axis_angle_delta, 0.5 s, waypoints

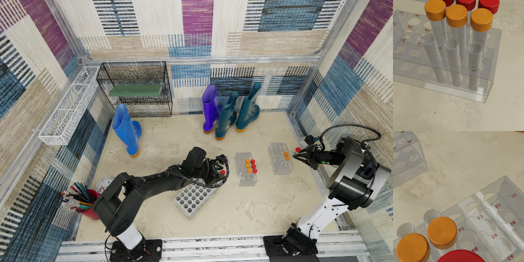R 341 -412 131, 48 67 -57, 81 -58 -1, 14. L 268 -58 124, 19 -83 -52, -97 -23 1, 41. Camera -107 58 887, 63 -1 -78, -3 -100 -1

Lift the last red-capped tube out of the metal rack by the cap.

right position: 0.1 0.7 0.4; rotation: -0.22 0.09 0.97 1.8; gripper: 0.9
left position: 0.1 0.0 0.1; rotation: -0.74 -0.57 0.36 0.5; gripper: 4.2
